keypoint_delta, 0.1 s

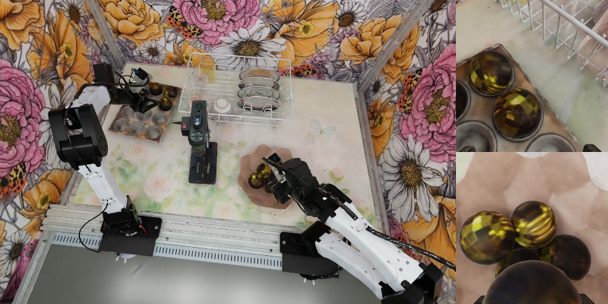R 185 776 297, -22 81 55, 82 -15 55, 56. L -288 772 636, 62 62 48, 65 -6 -76, 68. Camera 895, 2 89 46, 100 -2 0

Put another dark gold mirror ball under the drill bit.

R497486503497490513492492505 L500500500501499501502499502
